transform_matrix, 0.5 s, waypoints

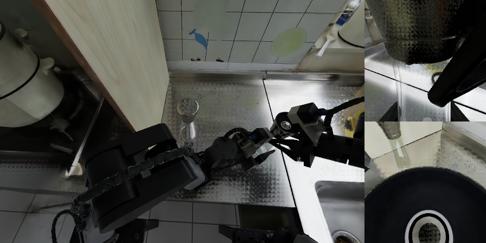R 270 -230 342, 47 69 -54, 83 -56 0, 45. L 268 -220 288, 42 -90 -9, -91 -42 1, 55. Camera 61 0 747, 51 7 -86, 8 -100 -3
right matrix: 0.308 0.827 0.471 0.270 0.448 -0.563 0.695 -0.230 0.839 -0.003 -0.544 0.342; gripper: 0.045
left matrix: 0.049 -0.907 0.419 0.268 -0.076 -0.422 -0.903 -0.220 0.996 0.013 -0.090 0.288; gripper: 0.055

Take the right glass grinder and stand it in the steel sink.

right matrix: 0.297 0.834 0.465 0.272 0.442 -0.552 0.708 -0.227 0.847 -0.005 -0.532 0.341; gripper: 0.036
left matrix: 0.044 -0.912 0.408 0.266 -0.070 -0.410 -0.909 -0.221 0.997 0.011 -0.082 0.290; gripper: 0.015
